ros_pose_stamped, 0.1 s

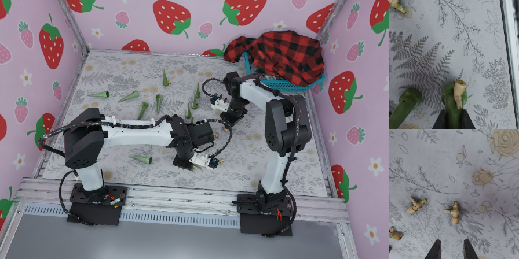R 310 -174 52, -7 8 -99, 74 -66 -11, 22. L 125 -22 67, 0 -14 -99, -96 28 -4, 16. Camera -186 -38 876, 49 1 -87, 6 -100 2
right_pose: {position: {x: 0.3096, y: -0.1743, z: 0.0517}, orientation: {x: -0.911, y: -0.410, z: 0.017, w: 0.050}}
right_gripper: {position: 0.0218}
left_pose: {position: {x: 0.1249, y: -0.0215, z: 0.0668}, orientation: {x: 0.596, y: -0.800, z: 0.058, w: 0.044}}
left_gripper: {position: 0.0158}

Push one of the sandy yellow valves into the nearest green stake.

right_pose: {position: {x: 0.3092, y: -0.1770, z: 0.0451}, orientation: {x: -0.908, y: -0.417, z: 0.019, w: 0.036}}
right_gripper: {position: 0.0228}
left_pose: {position: {x: 0.1251, y: -0.0020, z: 0.0451}, orientation: {x: 0.608, y: -0.794, z: 0.019, w: 0.015}}
left_gripper: {position: 0.0000}
